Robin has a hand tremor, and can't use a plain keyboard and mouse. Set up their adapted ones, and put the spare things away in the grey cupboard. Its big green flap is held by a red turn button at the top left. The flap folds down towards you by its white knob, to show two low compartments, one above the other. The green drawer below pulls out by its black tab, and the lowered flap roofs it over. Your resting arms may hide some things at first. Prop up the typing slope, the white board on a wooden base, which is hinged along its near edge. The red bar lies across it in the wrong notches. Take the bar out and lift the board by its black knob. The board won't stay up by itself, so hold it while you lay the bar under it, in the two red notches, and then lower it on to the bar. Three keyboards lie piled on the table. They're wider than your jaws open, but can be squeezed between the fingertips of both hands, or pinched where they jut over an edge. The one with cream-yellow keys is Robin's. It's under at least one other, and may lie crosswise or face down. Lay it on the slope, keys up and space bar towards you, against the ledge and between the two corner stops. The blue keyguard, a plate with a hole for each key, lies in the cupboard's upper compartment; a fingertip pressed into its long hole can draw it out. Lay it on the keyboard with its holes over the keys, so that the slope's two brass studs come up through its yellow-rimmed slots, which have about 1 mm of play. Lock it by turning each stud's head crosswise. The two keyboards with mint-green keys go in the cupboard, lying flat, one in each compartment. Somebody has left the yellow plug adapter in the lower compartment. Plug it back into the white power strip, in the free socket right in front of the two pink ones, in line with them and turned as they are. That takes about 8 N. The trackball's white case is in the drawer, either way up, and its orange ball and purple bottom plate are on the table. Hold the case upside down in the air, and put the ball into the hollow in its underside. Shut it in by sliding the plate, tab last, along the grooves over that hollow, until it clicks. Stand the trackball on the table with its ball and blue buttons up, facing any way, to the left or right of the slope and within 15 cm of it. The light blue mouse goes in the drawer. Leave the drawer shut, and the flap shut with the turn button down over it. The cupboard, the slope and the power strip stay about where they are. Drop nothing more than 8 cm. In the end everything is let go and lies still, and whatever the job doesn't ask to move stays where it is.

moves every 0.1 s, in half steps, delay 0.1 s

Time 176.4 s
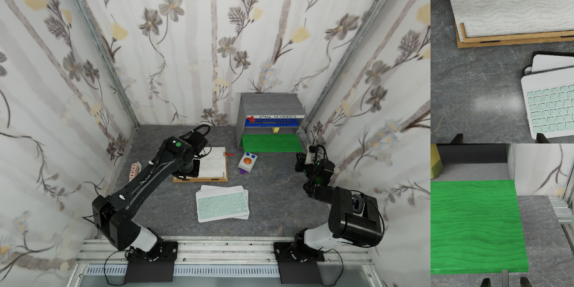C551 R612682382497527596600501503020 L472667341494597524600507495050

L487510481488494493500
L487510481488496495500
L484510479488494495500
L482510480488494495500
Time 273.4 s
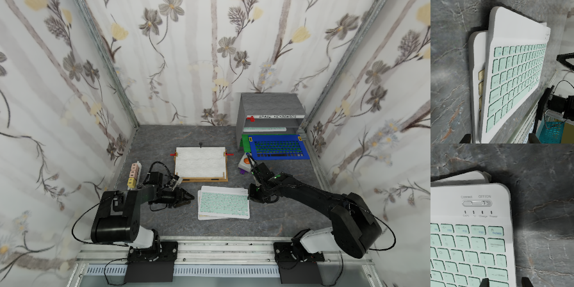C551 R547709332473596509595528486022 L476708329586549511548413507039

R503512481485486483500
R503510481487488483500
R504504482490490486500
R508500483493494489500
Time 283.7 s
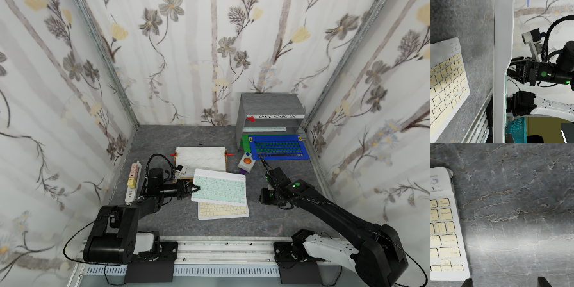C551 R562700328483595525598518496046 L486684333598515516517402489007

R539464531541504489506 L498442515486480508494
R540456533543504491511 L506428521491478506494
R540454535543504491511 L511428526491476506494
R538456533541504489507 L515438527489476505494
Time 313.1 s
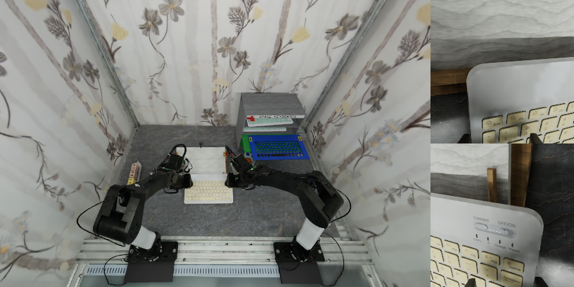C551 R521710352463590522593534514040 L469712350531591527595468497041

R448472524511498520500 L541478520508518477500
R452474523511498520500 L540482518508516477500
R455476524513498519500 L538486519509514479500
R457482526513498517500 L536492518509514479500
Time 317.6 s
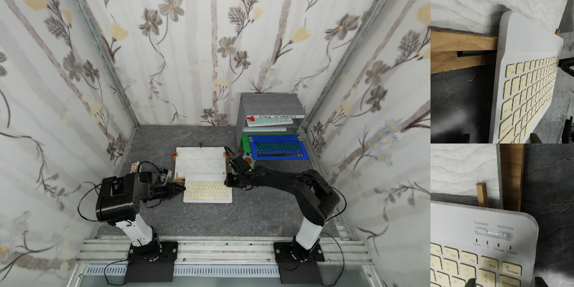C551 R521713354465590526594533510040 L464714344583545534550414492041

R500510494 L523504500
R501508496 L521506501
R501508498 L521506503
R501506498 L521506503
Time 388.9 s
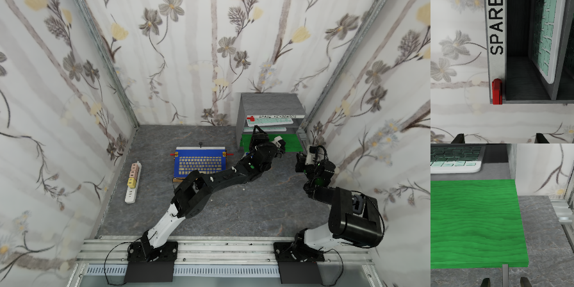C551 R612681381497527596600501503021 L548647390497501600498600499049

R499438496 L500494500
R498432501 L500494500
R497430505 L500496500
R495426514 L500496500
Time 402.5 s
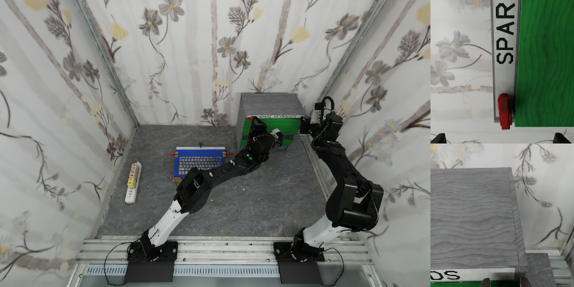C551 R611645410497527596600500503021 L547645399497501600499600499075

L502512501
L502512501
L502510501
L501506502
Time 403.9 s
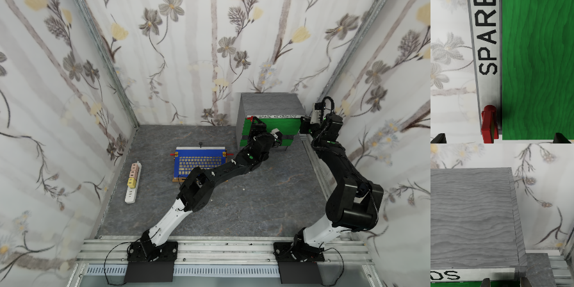C551 R611645410497527596600500503021 L547648403495502600499600498075

L500494523
L500492523
L500488523
L499490519
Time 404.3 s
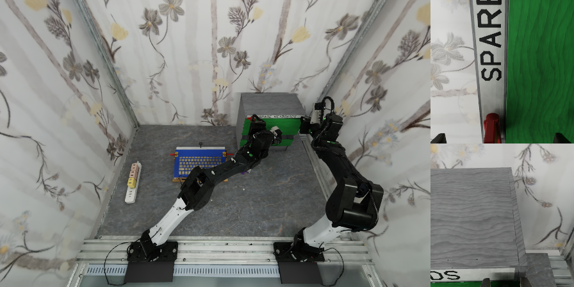C551 R611645410497527596600500503021 L547647405496501600500600499075

L497494513
L498498509
L500500506
L500498506
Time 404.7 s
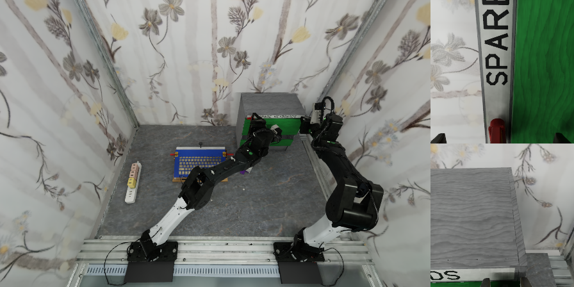C551 R611645410497527596600500503021 L547647406496502600499600498075

L500496506
L498496507
L497498505
hold
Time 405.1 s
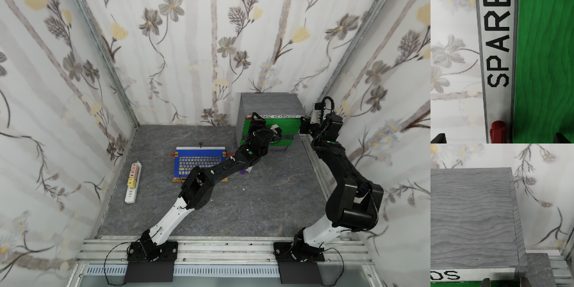C551 R611645410497527596600500503021 L547646407496502600499600498075

hold
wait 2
L501500498502500499495
L501500498502500499495
R500500506 L501500498502500499494
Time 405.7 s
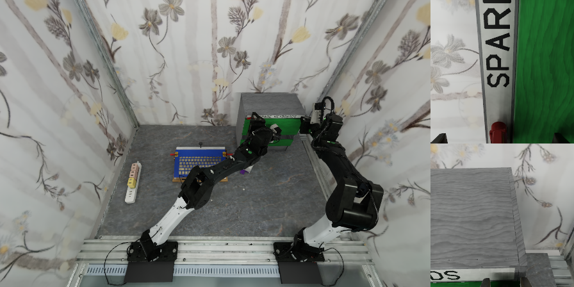C551 R611645410497527596600500503021 L547646407497502600499600498072

R501498512 L501500498500500500494
R500498516 L501502498501500502494
R500496515 L499502498501500502494
R499496513 L501504498501500502494
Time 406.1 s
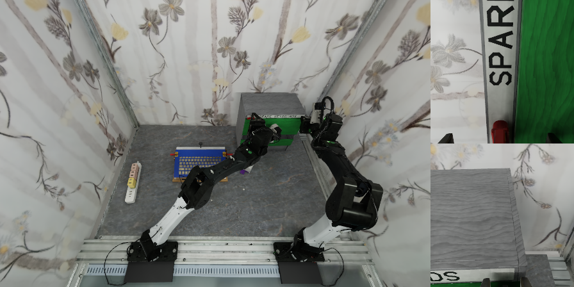C551 R611645411498526596600500502021 L547646407497501600500600499064

R496498507 L501502498501502456494
R496498507 L499498498503502408494
R495498505 L500496500505502368494
R495498505 L499496498505504348494
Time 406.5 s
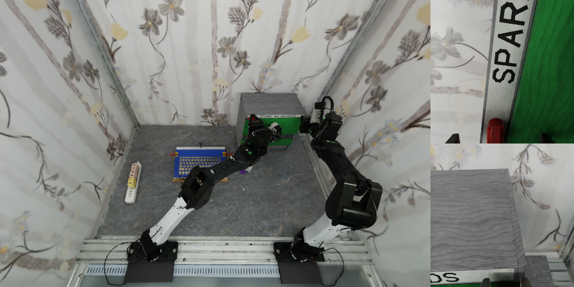C551 R612645412498526597600500502021 L547647407497502600520598499055

R495498505 L499494498505504337494
R495498505 L501494498506504333494
R496498501 L499490498507504331494
R497498497 L499488498507504329494
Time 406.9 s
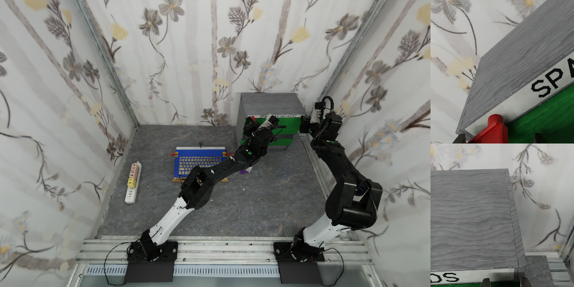C551 R612645412498526597600500502021 L547648407498501600581558501046

R497500495 L499490498504504375494
R497500490 L498490499502502421494
R497500490 L498490499501502458494
R497500490 L498490499501502479494
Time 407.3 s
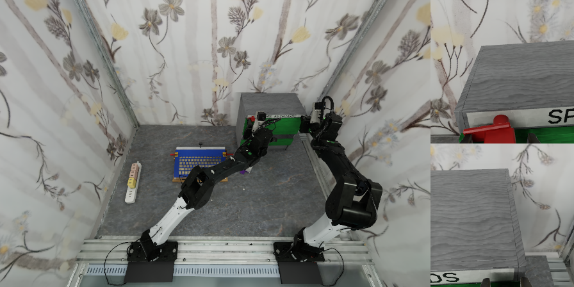C551 R612645412498526597600500502021 L548648407498500600600505502037

R497500490498496501519 L498490499499502490504
R497500490498496501519 L496490499500500494506
R495506489496496501513 L496490499499500498505
R495516487490496501500 L496490499
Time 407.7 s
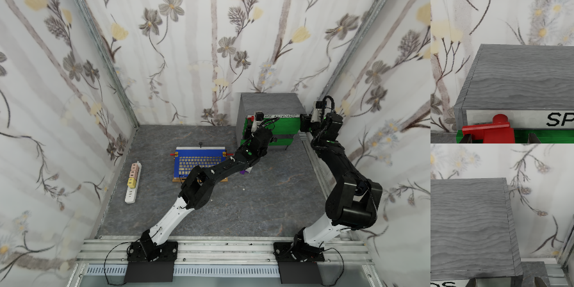C551 R612643412499522597600499501039 L548648407499500600600497501039

R493520487488494501500 L496490499
R493520487488496501500 L496490499
R493514487490496503500 L496488499
R493506489494496502500 L496486499
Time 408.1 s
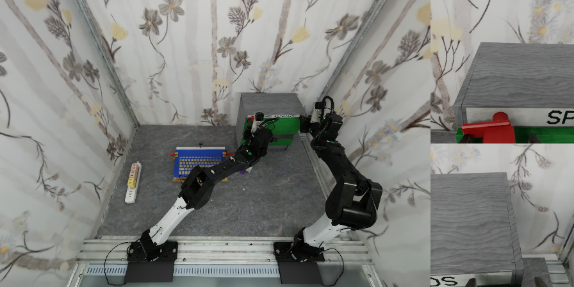C551 R612645412499525597600500501039 L548649407499501600600498501040

R496500493 L496484499
R495498495 L496484499
L496484499
L496484499
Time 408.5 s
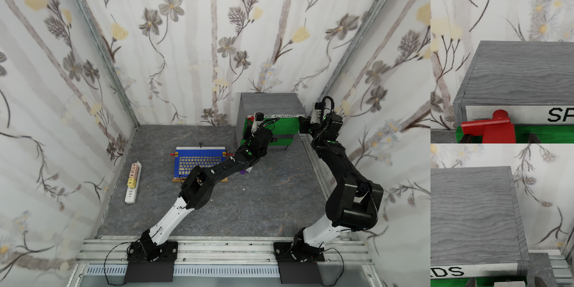C551 R611645411497527596600501503039 L548649407499501600600499501040

L496484499
L496488499
L498492501
hold
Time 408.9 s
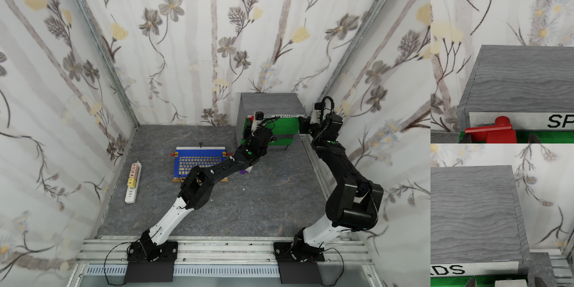C551 R611646411497527596600501503039 L548647407499501600600498501040

hold
hold
R504490476 L505502472
R506486451 L508502442
R505486424499502498500 L499506418498506501500
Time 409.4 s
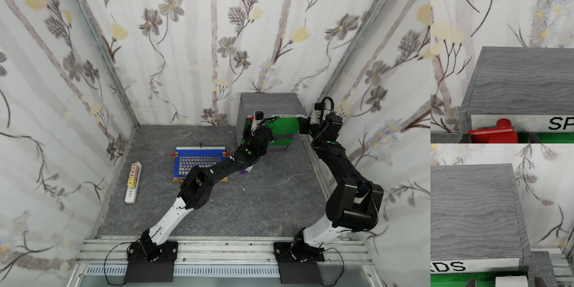C551 R611646409497528596600501503039 L547647407498501600600498502040

R504488414 L493502403499510498500
R500498438498502499500 L498498422501508496500
R497518443492502500500 L482496432500512494500
R497534441486504502500 L469508438497516497500
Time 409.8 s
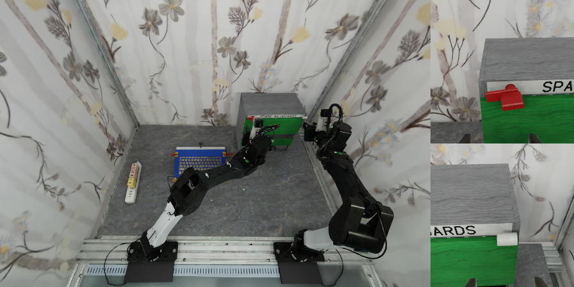C551 R611642396498526597600499502039 L545646394503502600600500497040

R498546430484504502500 L461526432492522502500
R499540424486506502500 L464516427493526498500
R501536423486508502500 L466512426495530495500
R499538426486508502500 L469516428493530498500
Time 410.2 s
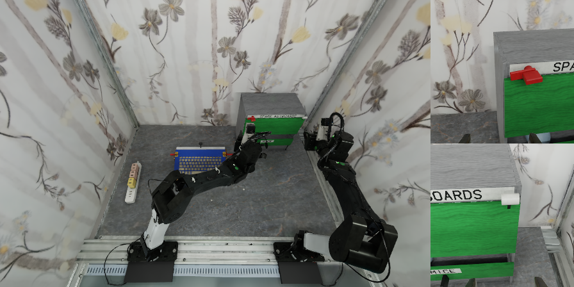C551 R610646385499531595600500501039 L536647384510506599599502490040

R501540425484508502500 L470522425493530498500
R502544423484508500500 L471524423492532500500
R503544425484508500500 L474530424490532501500
R502548423482508501500 L473530422490532501500
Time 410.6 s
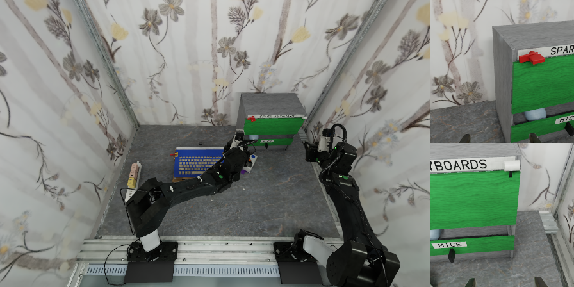C551 R608650372501534594600500499039 L527646373522508597597502477040

R503548425482510501500 L475532422488532503500
R504550429480510503500 L476540426487530505500
R505542449482508503500 L492542444487524507500
R507534473484506502500 L496546453487522507500
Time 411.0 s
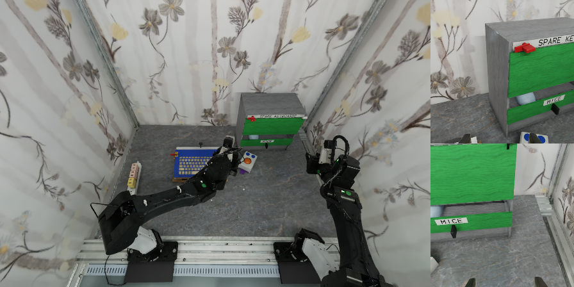C551 R607653360504538593600500496039 L519644363534509593594500466040

R508530492488504501500 L499552459488520509500
R508526498490504503500 L495556458486520510500
R508520500492504502500 L496548462487516507500
R508516500492504502500 L498542468489514507500
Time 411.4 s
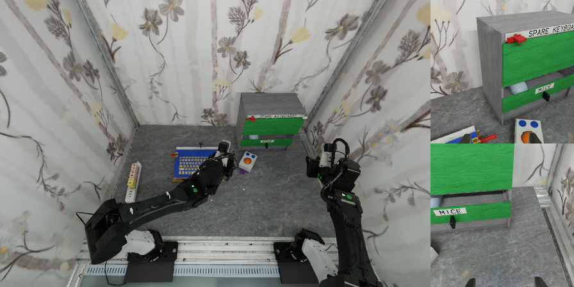C551 R607655358504541591600500495039 L516645357541512590591501458040

R508514500494504502500 L499544473489512507500
R506512500494504502500 L502548475489512507500
R504506501 L502548477489510507500
R502504501 L500546477489510507500
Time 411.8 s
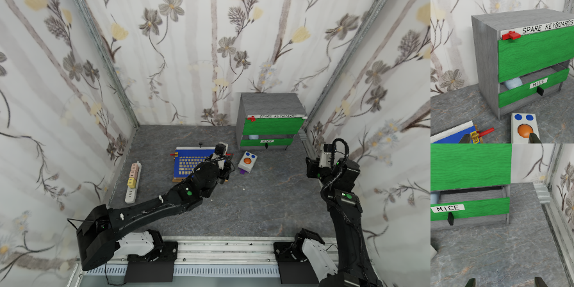C551 R608657358505543590600500494039 L514645354545513588589500454040

L501544479491508506500
R501496502 L504542484491508506500
R501496502 L508542490491506506500
R499496502 L509542494491504506500
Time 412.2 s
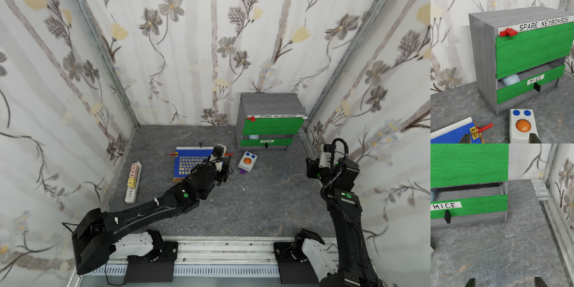C551 R609658358506544590600500493039 L513645352548514587588500452040

R498494501 L509542494491504506500
R498494501 L509540494493504506500
R500494500 L507536496493502504500
R500494500 L507526496495502503500
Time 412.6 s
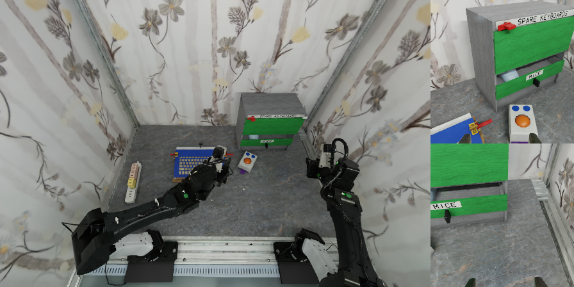C551 R609658358506544590600500493039 L513648351548516586587501451040

R500494500 L508514498
R500494500 L506512498
R498494501 L502508501
R500494500 L500504500
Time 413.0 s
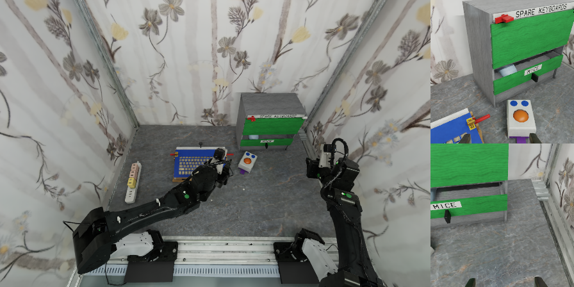C551 R609658358506544590600500493039 L514650351549518586587501450040

R500494500
R500494500
R500494500
R500496500 L506500507504498507500
L512500515506496515500
L524498527509494525509
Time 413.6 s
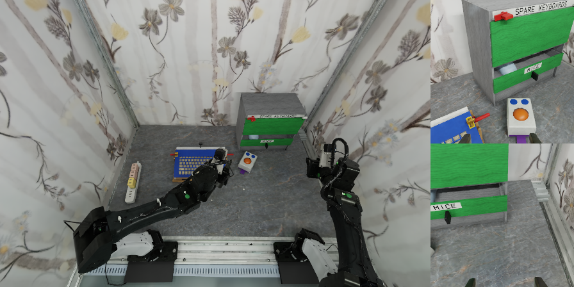C551 R609657358506544590600500493039 L514652351549519585587502450040

L528484536514490531509
L533468545522486536512
L534466551524484543508
R495498514498498499496 L535472555525480549512
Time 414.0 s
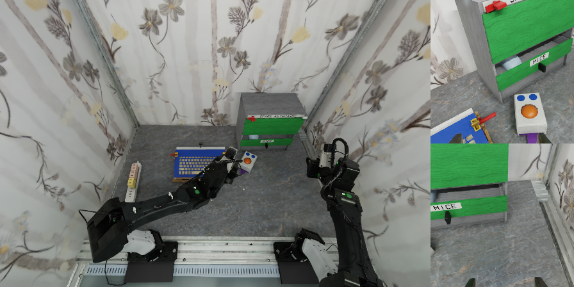C551 R609657358506544590600500493039 L520654356544523587586518452054

R491498527496496499500 L533476555526480553508
R488498549494496500492 L531478554524480554512
R485502560490494501492 L531478554525480555508
R484500574490496501492 L531474554524478554512
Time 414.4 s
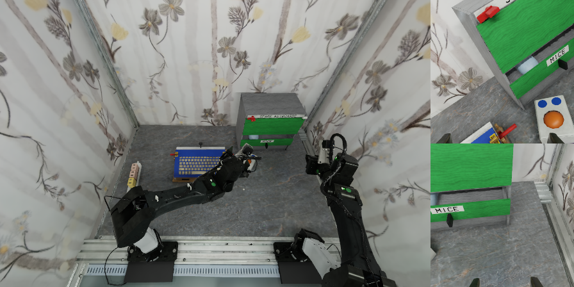C551 R607657362504546589600500495032 L528654363533524591581543460069

R485494583489496499492 L530476552525478555508
R489496561492498500492 L515478535519482541500
R487498561491498498492 L514478536519482541508
R486502564487498499492 L517476541519482542508
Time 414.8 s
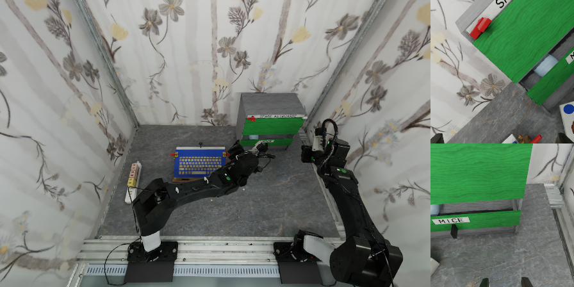C551 R605655374502550586600500498020 L534654370522522595570565469080

R485506554489496499492 L517472535517486533500
R484514558485496500493 L520478538518484537506
R485518560484496500494 L521480540519484542506
R485514552486496502495 L519474534516486531500
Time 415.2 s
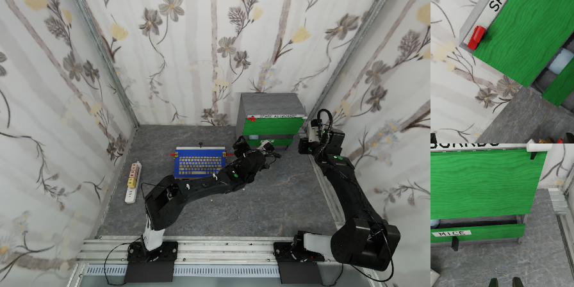C551 R603654384500553585600499500009 L538654376513519597557579477090

R484518556484496500495 L519476541517484535500
R484520558482496501500 L518472545520482538500
R487516551484496500500 L515468540518484528500
R486524549484496500500 L512474544519482534500
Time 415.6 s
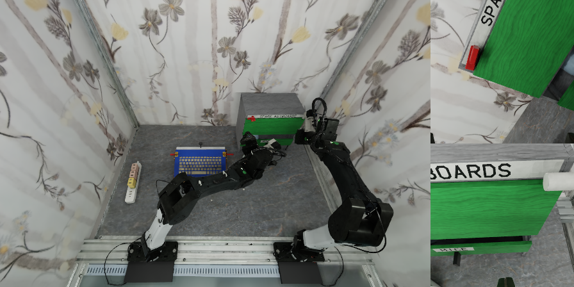C551 R602652395498557582600500502000 L544654381507514599542589485092

R486530543482496501500 L509476551519482541500
R486526549484494500500 L514468562520482536500
R487528547484494500500 L512474567519484532500
R490532532484496500500 L497476567514486521500
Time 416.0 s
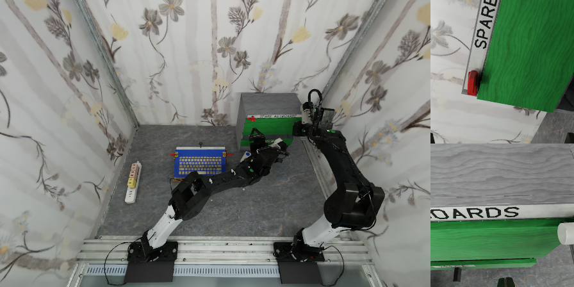C551 R601652403497560580600500504000 L550653387502507600525597493092

R488530524487496499500 L488474563509488512500
R487528522489496499500 L482472558507490504500
R487528522489496499500 L485472554506492500500
R491528519492498500500 L487482551504496501500
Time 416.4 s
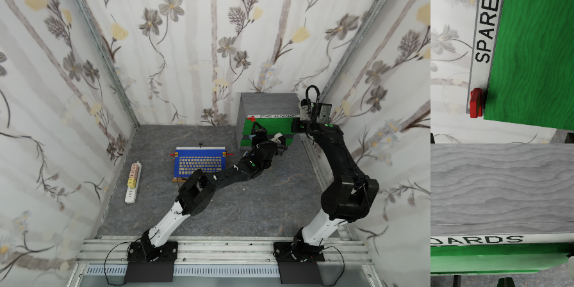C551 R600652408496562578600500504000 L550651395497502600518598498092

R492528508492498500500 L489492553
R492530502492498500500 L492500541
R492528502491498498500 L494498539
R492528502491498498500 L495496535
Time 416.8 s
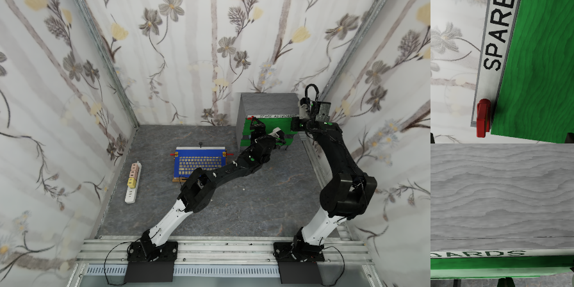C551 R600652409496562578600500505000 L549650401495501600518598500092

R492528502491498498500 L495492535
R494524502494498500500 L493492529
R496516501 L490490525
R500506500 L492488523
